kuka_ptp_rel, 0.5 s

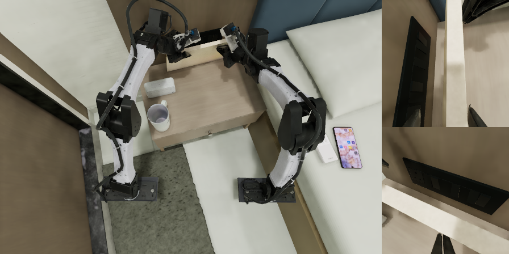R joints 12 116 89 -5 -28 -15, 541 -74 192, 64 63 -44, 70 -71 -1, 0. L joints -14 126 122 -46 28 56, 531 59 201, 43 -59 -68, -90 -29 -32, 47. Camera -28 37 881, 33 0 -95, 1 -100 0

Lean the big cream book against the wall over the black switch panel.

L: PTP_REL {A1 0.93, A2 -3.02, A3 1.87, A4 -6.08, A5 0.44, A6 0.82}
L: GRIP(47.7)
